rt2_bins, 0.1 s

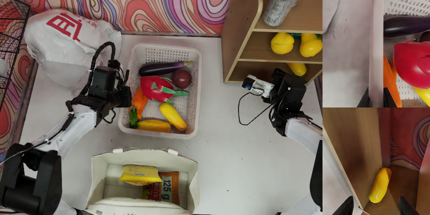R 501 -341 101, 86 -15 -48, 47 -11 88, 57. L 425 175 92, 55 -27 -79, -8 -96 27, 15. Camera 32 44 905, 39 1 -92, 4 -100 1

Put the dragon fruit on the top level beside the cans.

0 126 134 129 130 132 127 89 128 128 128 128 128 128 228
